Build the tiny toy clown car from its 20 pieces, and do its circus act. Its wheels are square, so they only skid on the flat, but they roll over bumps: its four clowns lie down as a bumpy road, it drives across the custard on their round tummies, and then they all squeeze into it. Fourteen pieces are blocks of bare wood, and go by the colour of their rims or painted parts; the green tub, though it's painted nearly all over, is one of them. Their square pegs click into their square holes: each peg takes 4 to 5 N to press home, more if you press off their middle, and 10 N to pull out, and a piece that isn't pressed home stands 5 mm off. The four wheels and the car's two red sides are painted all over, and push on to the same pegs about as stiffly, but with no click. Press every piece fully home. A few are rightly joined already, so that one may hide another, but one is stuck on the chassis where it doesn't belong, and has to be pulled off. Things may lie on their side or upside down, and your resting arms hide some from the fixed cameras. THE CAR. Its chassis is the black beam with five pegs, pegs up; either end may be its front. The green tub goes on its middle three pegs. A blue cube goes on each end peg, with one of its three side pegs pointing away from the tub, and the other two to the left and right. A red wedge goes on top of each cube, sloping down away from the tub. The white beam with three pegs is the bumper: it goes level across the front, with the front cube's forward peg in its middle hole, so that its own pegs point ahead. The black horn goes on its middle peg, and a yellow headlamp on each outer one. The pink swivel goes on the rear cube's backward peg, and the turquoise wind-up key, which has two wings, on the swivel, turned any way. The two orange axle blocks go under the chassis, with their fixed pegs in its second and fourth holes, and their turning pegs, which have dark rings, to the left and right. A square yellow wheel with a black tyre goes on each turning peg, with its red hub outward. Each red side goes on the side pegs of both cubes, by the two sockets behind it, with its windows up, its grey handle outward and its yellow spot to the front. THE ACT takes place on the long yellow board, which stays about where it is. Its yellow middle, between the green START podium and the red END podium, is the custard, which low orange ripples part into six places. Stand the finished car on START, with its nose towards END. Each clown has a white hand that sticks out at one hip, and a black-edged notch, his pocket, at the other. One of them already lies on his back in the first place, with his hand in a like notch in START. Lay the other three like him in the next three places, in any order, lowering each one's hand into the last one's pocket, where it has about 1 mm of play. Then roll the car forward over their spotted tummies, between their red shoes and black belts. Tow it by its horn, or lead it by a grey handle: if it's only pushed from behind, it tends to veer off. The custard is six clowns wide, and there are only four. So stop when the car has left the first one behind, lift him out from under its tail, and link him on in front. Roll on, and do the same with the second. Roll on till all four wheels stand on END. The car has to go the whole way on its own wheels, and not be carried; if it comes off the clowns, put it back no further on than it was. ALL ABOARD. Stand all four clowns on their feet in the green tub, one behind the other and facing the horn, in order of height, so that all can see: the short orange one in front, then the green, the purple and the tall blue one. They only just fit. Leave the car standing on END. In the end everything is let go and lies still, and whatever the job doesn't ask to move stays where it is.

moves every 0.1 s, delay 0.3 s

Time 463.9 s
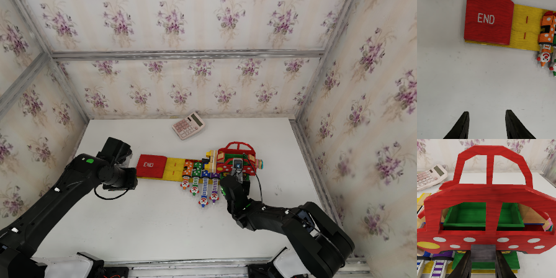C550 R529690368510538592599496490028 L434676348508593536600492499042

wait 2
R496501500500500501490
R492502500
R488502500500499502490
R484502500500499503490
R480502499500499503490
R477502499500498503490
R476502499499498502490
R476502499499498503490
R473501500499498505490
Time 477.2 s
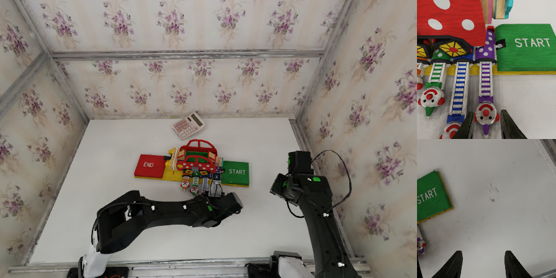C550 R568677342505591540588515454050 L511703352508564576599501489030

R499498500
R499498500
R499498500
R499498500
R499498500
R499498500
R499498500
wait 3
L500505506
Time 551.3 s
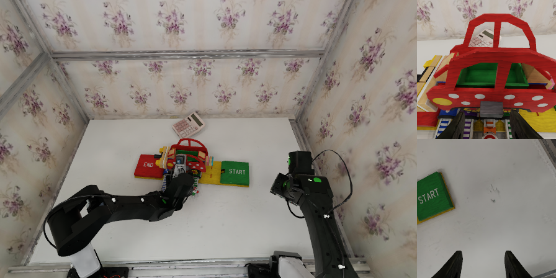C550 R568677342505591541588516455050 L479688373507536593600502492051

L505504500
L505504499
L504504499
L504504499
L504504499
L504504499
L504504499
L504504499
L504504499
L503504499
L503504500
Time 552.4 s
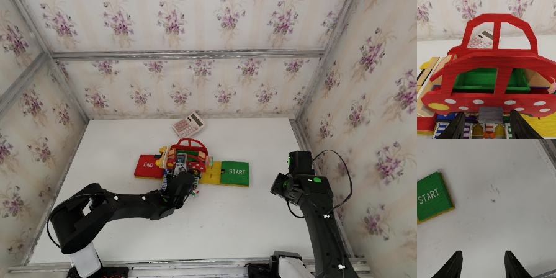C550 R568677342505591541588516455050 L480688374507536593600502492051

L502503500
L501502500
hold
hold
hold
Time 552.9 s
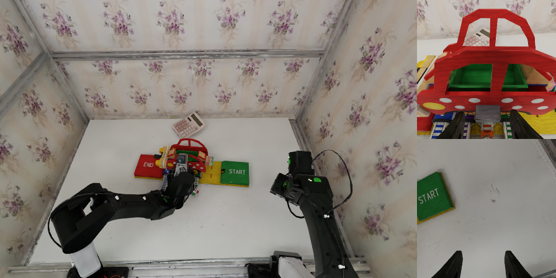C550 R568677342505591541588516455050 L481689374509537593599502490051

L500500500500500501460
L500500500500500501460
L500500500500500501468
L500500500500500500473
L500500500500500500473
L500500500500500500473
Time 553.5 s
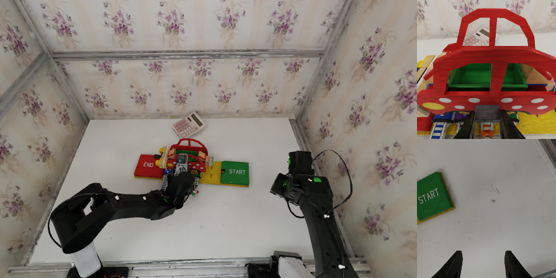C550 R568677342505591541588516455050 L481689374509537593599502490028

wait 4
L497501500
L494501499
L489502499
L484502499
L479502499
L474502499
L471502499499497501490
L468503499499497503490
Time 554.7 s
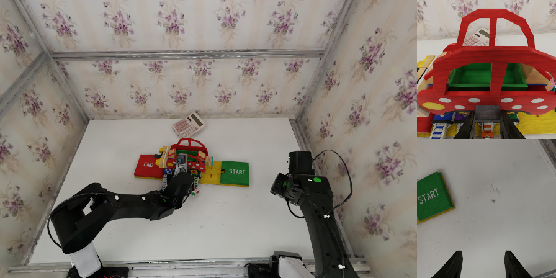C550 R568677342505591541588516455050 L480689374511536593599501488028

L467504499499496504490
L465504499499496505490
L468503499500497504490
L469503499500497503490
L470503499499497502490
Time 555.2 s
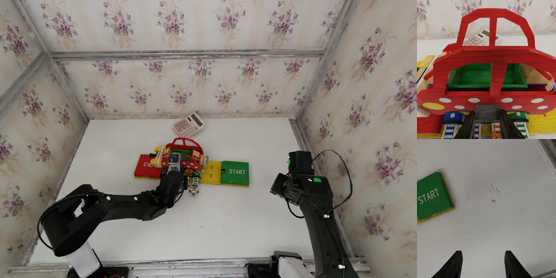C550 R568677342505591541588516455050 L474689375512536592599499487028

L474502498
L470502498499498503490
L467502498500497504490
L466503498500496505490
L468503498500496504490
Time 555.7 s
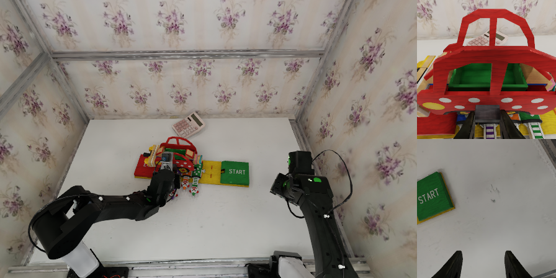C550 R568677342505591541588516455050 L467689376513536592599498487028

L473501497500498502490
L476500497
L477500497
L476500497
L473501497
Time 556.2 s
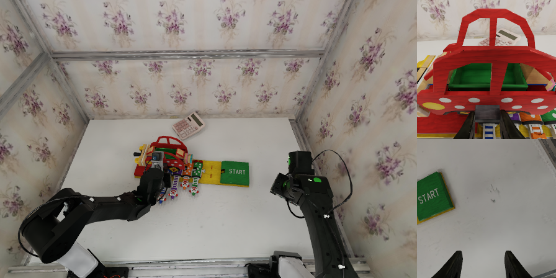C550 R568677342505591541588516455050 L458689377509536593599501490028

L471501497500497502490
L470501497500497502490
L469502497500496502490
L468502498500495502490
L472502497500496501490
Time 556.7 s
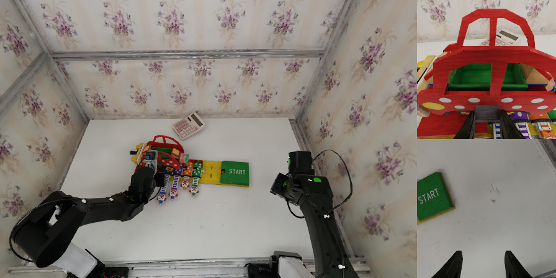C550 R568677342505591541588516455050 L453689377513536592599501486028

L478502496500497501490
L481502495499493501490
L483501495499488501490
L483501495499482501490
L482501496499477501490
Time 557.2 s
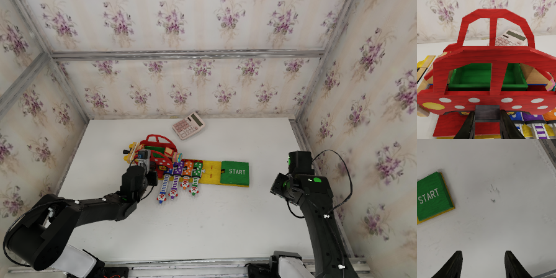C550 R568677342505591541588516455050 L446689378512536593599501487028

L481501497499474501490
L480502499499473500490
L478502500499473500490
L476502500499472501490
L473503498500477502490
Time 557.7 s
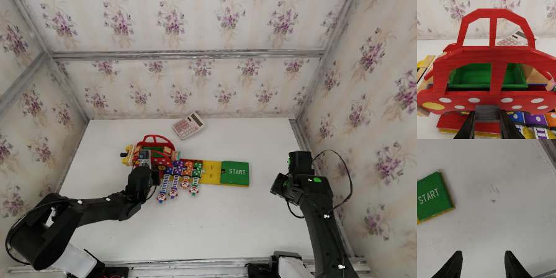C550 R568677342505591541588516455050 L446689378498537593600501502028

L471503496500482503490
L472503494500486502490
L476503495500489502490
L479503495499490502490
L481503495499491502490
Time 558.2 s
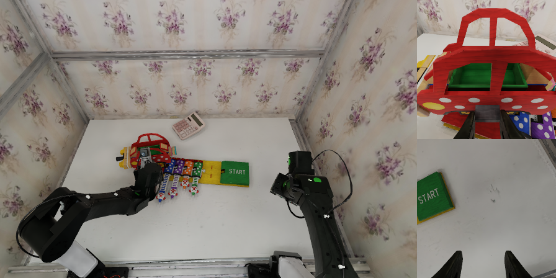C550 R568677342505591541588516455050 L443689380483537591598501518028

L482502495500492502490
L483502495499492502490
L483503495499492502490
L482503495499492502490
L482503495499492502490
L483503495499492502490
L483503495499492502490
L482502495499492502490
L483502495499492502490
L482502495499492502490
L482503495499492502490
L482503495499492502490
L483503495499492502490
L483503495499492502490
L482502495499492502490
L482503495499492502490
L482503495499492502490
L483503495499492502490
L483503495499492502490
L483502495499492502490
L482502495499492502490
L482503495499492502490
L485502496499493502490
L487502497500494501490
L491502497500496501490
L495502498500497500490
L496502498
L493502496500495501490
L490502495500493501490
L490502495500493501490
L487502494500492501490
L484502494499492501490
L484502494499492501490
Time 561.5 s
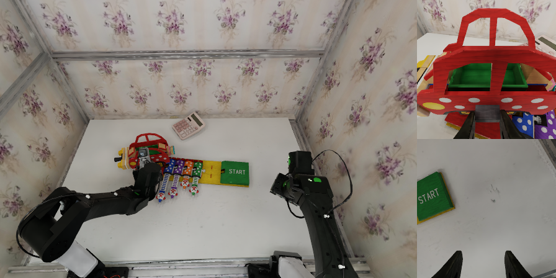C550 R568677342505591541588516455050 L442689380481537591598500520028

L484502494499492502490
L484502494499492502490
L484502494499492502490
L484502494499492502490
L485502494499493502490
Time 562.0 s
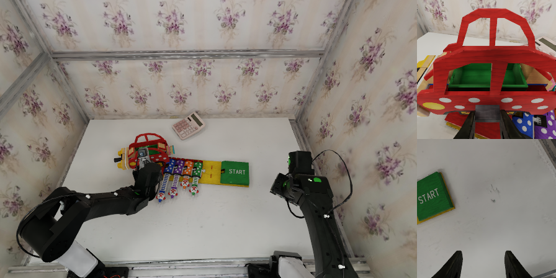C550 R568677342505591541588516455050 L442689380480537591598499521028

L485503494499493502490
L485503494499493502490
L485503494499493502490
L485502494499493502490
L485503494499493502490
L485502494499493502490
L486503495499494502490
L487502495499494503490
L487503495499494503490
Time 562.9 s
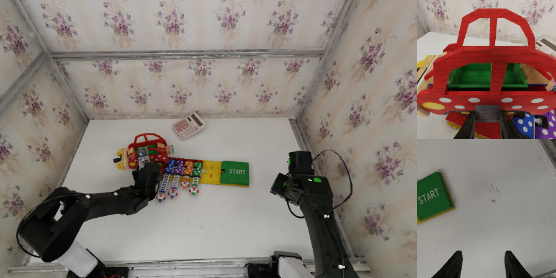C550 R568677342505591541588516455050 L441689380479537591597499523028

L487503495499494503490
L488502495499495502490
L488502495499495502490
L488502495499495502490
L488502495499495502490
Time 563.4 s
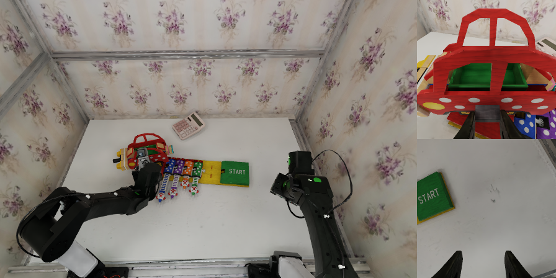C550 R568677342505591541588516455050 L441689380478537590597499523028

L488502495499495502490
L488502495499495502490
L489502495499495502490
L491502496499496502490
L493502496
L496502497
L497502498
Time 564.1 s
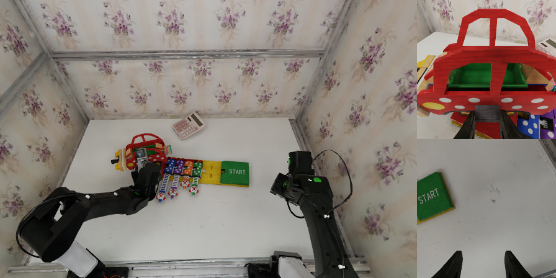C550 R568677342505591541588516455050 L439689379475537590596501527028

L497502498
L497502498
L502502498
L505502498500501500490
L505502498
L509502498
L512502497
L513501497
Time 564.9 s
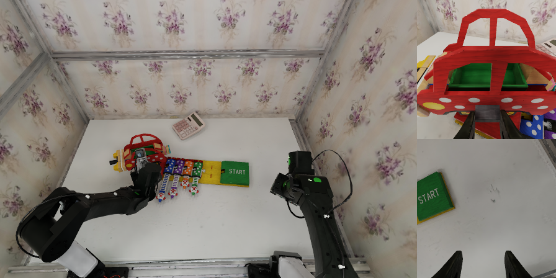C550 R568677342505591541588516455050 L438689379474536589596501528028

L514501498
L516501499
L516501500499503500490
L516501501499504500490
L515501502499505500490
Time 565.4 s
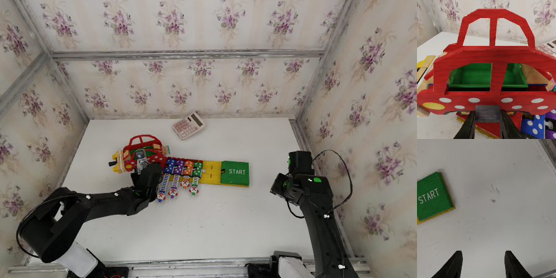C550 R568677342505591541588516455050 L438689378471536589595501531028

L515501502500505500490
L515501502500505500490
L515501502500505500490
L515501502500505499490
L515501502500506499490
L515501502499506500490
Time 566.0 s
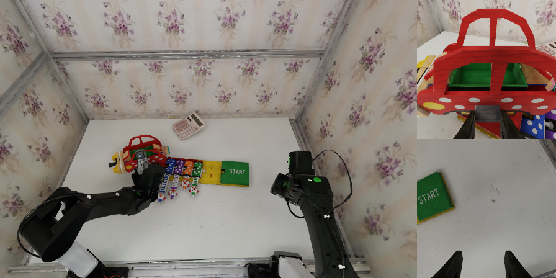C550 R568677342505591541588516455050 L438689378469536588595502532028

L515502502499506500490
L515501502500506499490
L515501502500506499490
L515501502499506500490
L515501502499506500490
L515501502500506499490
L515501502500506499490
L515501502499506500490
L515501502499506500490
L515501502500506500490
L515501502499506500490
L515501502499506499490
L515501502500506499490
L515501502500506500490
L515501502500506500490
L515501502499506499490
L513501503500506500490
L512501504500506501490
L512501503500506501490
L513501503500506500490
L514501503500506500490
L514501503500506500490
L514501503500506500490
L514501503500506500490
L514501503500506500490
L512501503500505500490
L511501502499505500490
L511501502499505499490
L511501502499505499490
L511501502499505498490
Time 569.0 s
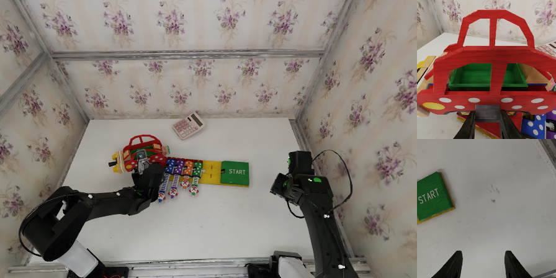C550 R568677342505591541588516455050 L439689378469535588595503532028

L510501502499505498490
L510501502499505498490
L510501502499505498490
L510501502499504498490
L510501502499504498490
L510500502499504498490
L510501502499504498490
L510501502499505498490
L510501502499505498490
L510501502499505498490
L510501502499504498490
L510501502499504498490
L509500502499504498490
L511500502500504498490
L512500502500504498490
L512500502499504498490
L512500502499504498490
L512500501499504498490
L512500501500504498490
L511500501500504498490
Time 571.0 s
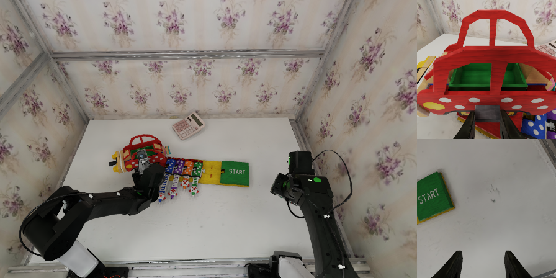C550 R568677342505591541588516455050 L439689378469535588595504532028

L511500501500504498490
L511501501500504498490
L511500501500504498490
L511500501500504498490
L511501501499504498490
L511501501499504498490
L511501501499504498490
L511501501499504498490
L511501501499504498490
L510501501500504498490
L508501501500503498490
L504500501
L502500501
L502500501
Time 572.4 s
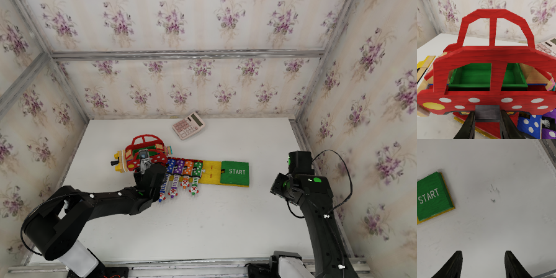C550 R568677342505591541588516455050 L441689378471535589595504530028

L502500501
L502500501
L502500501
L502500501
L502500501
L502500501
L498501500499499500490
L493502499499498501490
L493502499499498501523
L493502499499498501523
L493502499499497501520
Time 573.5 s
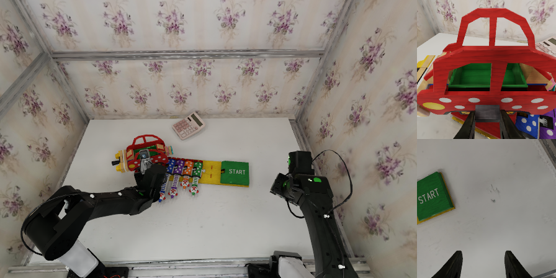C550 R568677342505591541588516455050 L441689378472536589596503529028

L489500499500495502500
L488499499500494503500
L487499498501494503500
L491493488501494503500
L495488478500495503500
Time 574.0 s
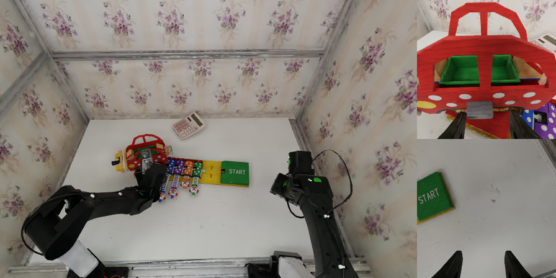C550 R568677342505591541588516455050 L443690379476538589597502525049

L499483467499496503500
L499478460499497502500
L497491466496500502487
L494509475491503503487
L492527484487506504493
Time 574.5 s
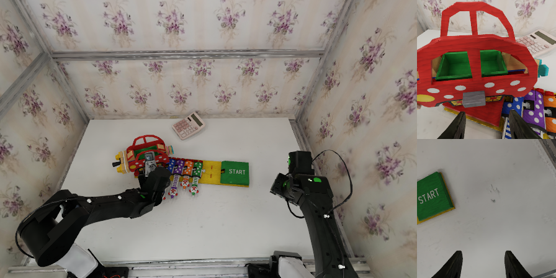C550 R568677342505591541588516455050 L449688373481539590598502520050

L494535488485510504500
L496535490486512503500
L497532493488512503500
L496525495491508504500
L496521497493507503500
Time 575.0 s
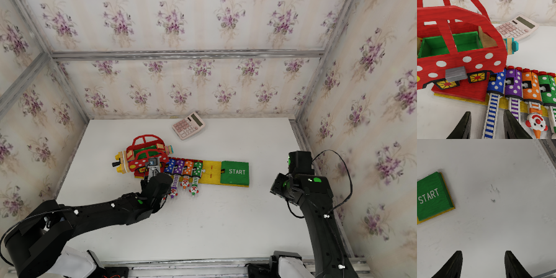C550 R568677342505591541588516455050 L455690366495549587600500505037

L495518498494505503500
L492514499496503503500
L491514500497502503500
L490512501498501503500
L489512501498500503500
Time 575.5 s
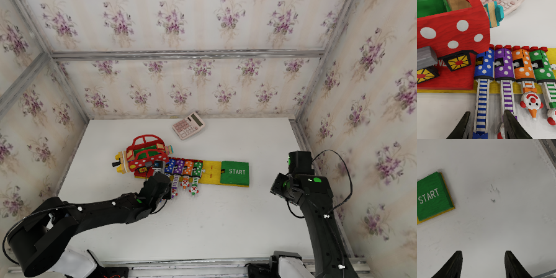C550 R568677342505591541588516455050 L460699364510561579599499488037

L487511503499498504500
L486510505500497504500
L485509507501495504500
L484505506502495504500
L484501505502495503500
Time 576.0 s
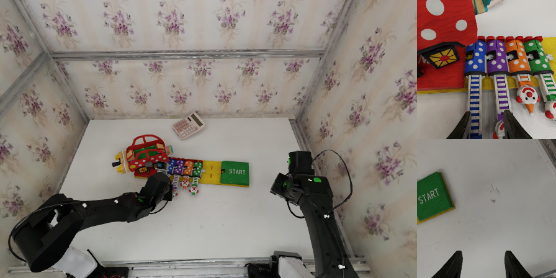C550 R568677342505591541588516455050 L462702364515564576598498482037

L484498505503494503500
L484499504503494503500
L484499504503494503500
L484499504502494503500
L483500503502494504500
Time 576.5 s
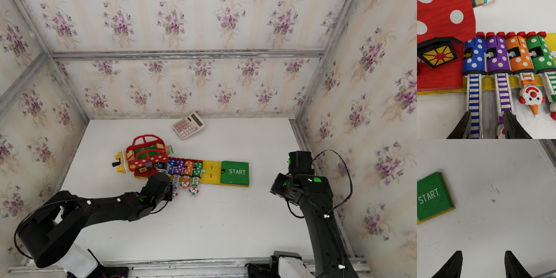C550 R568677342505591541588516455050 L462704365515564575598498481037

L483500503502494504500
L483500503502494504500
L483500503502494504500
L483500503502494504500
L484500502502494504500
L487501501501495503500
L491500500501497502500
L494500500
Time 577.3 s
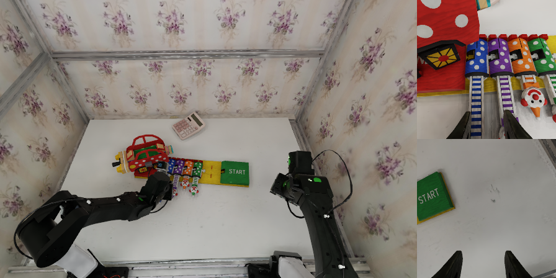C550 R568677342505591541588516455050 L461704366514564576599499483037

L494500499
L495500499
L495500499
L496499499
L495500499
L495499499
L496500499
L496499500
L496499500
L496499500
L496503506
L497506513
L498510517
L501510517500501501500
L506503518
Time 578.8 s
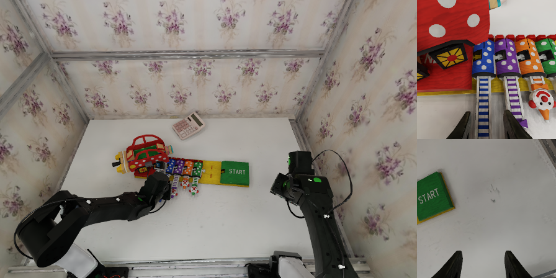C550 R568677342505591541588516455050 L458705366511564577599501485037

L509496515503502497500
L509496513503502497500
L508498511502502497500
L507501512
L507500511
